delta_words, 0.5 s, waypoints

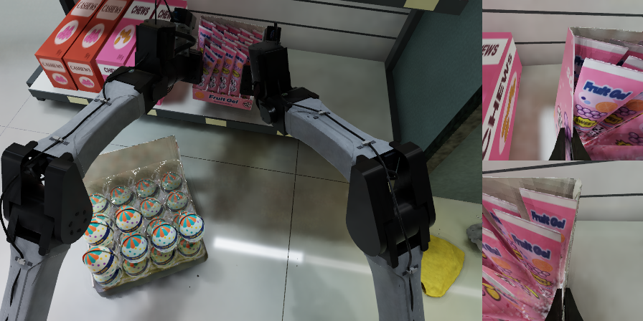R 65 525 613, -5 41 91, 99 12 0, 4. L -89 511 638, 34 41 85, 94 -8 -34, 7. Camera 641, 3 83 56, 100 -4 0

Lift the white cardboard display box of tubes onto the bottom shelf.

R left 2 down 29 away 8 tipnear 1 ccw 2 tipright 2 close 1 L right 1 down 43 away 12 tipnear 2 close 3
